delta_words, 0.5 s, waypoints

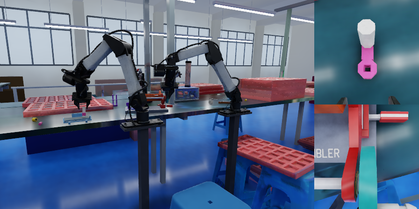R 66 179 1217, -7 93 37, 99 2 16, 10. L -436 226 1135, -18 86 49, 96 3 29, 39. Camera 288, 0 18 98, 100 0 0

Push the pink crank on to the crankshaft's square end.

R close 10 L left 8 down 43 away 26 tipaway 2 tipright 1 open 12
